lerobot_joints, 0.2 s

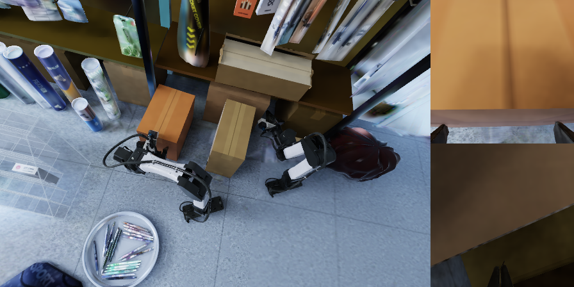R joints 0 91 11 84 -4 -63, 368 -218 182, 99 8 7, -3 -45 89, 0. L joints 49 98 74 -62 54 78, 313 382 179, 64 -49 -59, -56 -83 8, 92. Camera -118 380 1186, 34 -24 -91, -29 -95 15
{"right_j1.pos": 0.1, "right_j2.pos": 91.1, "right_j3.pos": 10.7, "right_j4.pos": 84.0, "right_j5.pos": -4.0, "right_j6.pos": -63.3, "right_grip.pos": 0, "left_j1.pos": 48.6, "left_j2.pos": 98.0, "left_j3.pos": 74.4, "left_j4.pos": -61.7, "left_j5.pos": 53.8, "left_j6.pos": 78.1, "left_grip.pos": 100}

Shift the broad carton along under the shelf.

{"right_j1.pos": 0.1, "right_j2.pos": 91.1, "right_j3.pos": 10.7, "right_j4.pos": 84.0, "right_j5.pos": -4.0, "right_j6.pos": -63.3, "right_grip.pos": 0, "left_j1.pos": 41.0, "left_j2.pos": 95.5, "left_j3.pos": 71.4, "left_j4.pos": -53.0, "left_j5.pos": 58.0, "left_j6.pos": 63.4, "left_grip.pos": 100}
